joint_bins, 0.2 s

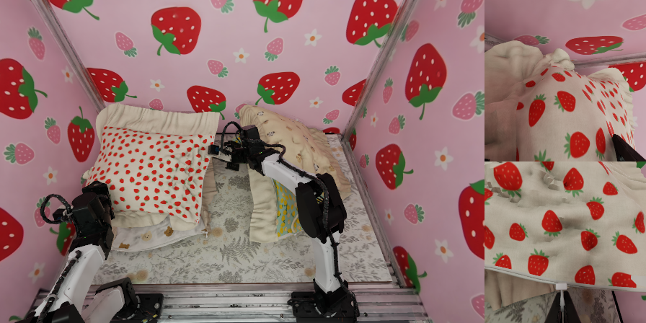R joints 29 118 93 -9 -33 -55, 459 45 191, 36 81 -46, 86 -10 50, 3. L joints 16 54 24 10 -13 -80, 302 433 184, 81 48 -34, 42 -5 91, 88. Camera -123 -48 876, 63 0 -78, -1 -100 0

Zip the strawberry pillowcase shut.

125 136 147 116 125 126 0 128 128 129 126 127 128 130
